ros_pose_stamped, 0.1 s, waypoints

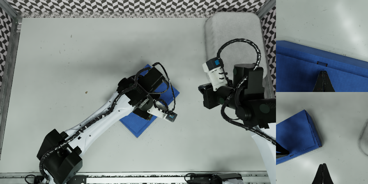R 336 -219 184, 44 36 -82, 39 -90 -19, 0. L 277 -60 83, -13 -36 -92, -86 50 -7, 0. Camera 155 7 851, 25 -1 -97, -1 -100 1
right_pose: {position: {x: 0.3355, y: -0.2190, z: 0.1844}, orientation: {x: -0.939, y: -0.168, z: -0.261, w: 0.148}}
right_gripper: {position: 0.0000}
left_pose: {position: {x: 0.2769, y: -0.0596, z: 0.0833}, orientation: {x: 0.482, y: -0.854, z: 0.126, w: 0.148}}
left_gripper: {position: 0.0000}

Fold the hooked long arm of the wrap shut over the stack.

right_pose: {position: {x: 0.3351, y: -0.2190, z: 0.1840}, orientation: {x: -0.939, y: -0.169, z: -0.262, w: 0.148}}
left_pose: {position: {x: 0.2809, y: -0.0615, z: 0.0632}, orientation: {x: 0.488, y: -0.851, z: 0.132, w: 0.144}}
